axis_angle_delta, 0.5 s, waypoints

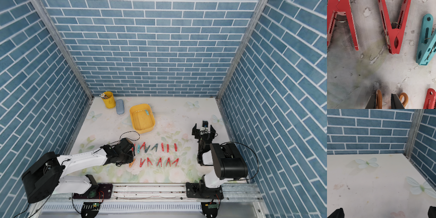R 359 -341 128, 97 -22 -13, -20 -97 11, 92. L 177 135 21, 26 -20 -94, 11 -96 24, 18. Camera -127 -67 879, 64 -1 -77, 0 -100 1

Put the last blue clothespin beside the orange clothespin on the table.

right position: 0.0 0.0 0.0; rotation: 0.63 -0.23 -0.74 0.1
left position: 0.5 0.0 3.0; rotation: 0.04 -0.79 0.61 0.5; gripper: 1.9
